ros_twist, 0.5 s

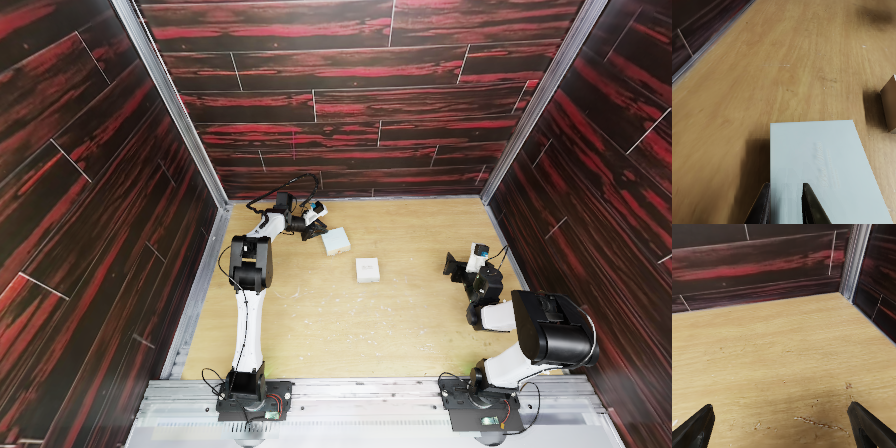R 377 -346 99, 96 -10 -25, -12 -99 -8, 94. L 535 121 68, 19 -84 -51, -97 -23 2, 23. Camera -112 61 892, 63 1 -78, -1 -100 -3

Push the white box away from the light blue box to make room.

right_twist: {linear: {x: 0.000, y: 0.000, z: 0.000}, angular: {x: 0.00, y: 0.00, z: 0.00}}
right_gripper: {position: 0.094}
left_twist: {linear: {x: -0.008, y: -0.025, z: -0.008}, angular: {x: 0.00, y: 0.00, z: 0.00}}
left_gripper: {position: 0.022}
